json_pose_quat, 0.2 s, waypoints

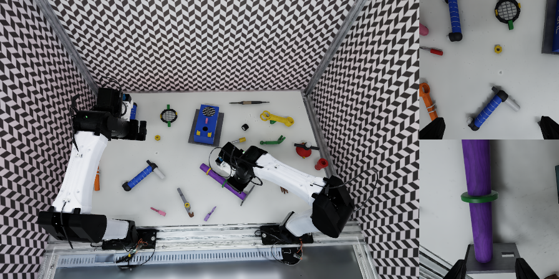R 184 -122 96, 2 0 -100, 75 -66 2, 50. L 330 275 268, 44 -3 -90, -9 -100 -1, 94. Camera -92 19 943, 49 -3 -87, -3 -100 2
{"right": {"position": [0.184, -0.122, 0.096], "rotation": [0.003, 0.911, 0.413, 0.012], "gripper": 0.050}, "left": {"position": [0.330, 0.275, 0.268], "rotation": [0.007, 0.973, -0.044, 0.227], "gripper": 0.094}}

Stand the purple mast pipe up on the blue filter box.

{"right": {"position": [0.172, -0.126, 0.082], "rotation": [0.011, 0.909, 0.417, -0.013], "gripper": 0.049}, "left": {"position": [0.329, 0.275, 0.268]}}
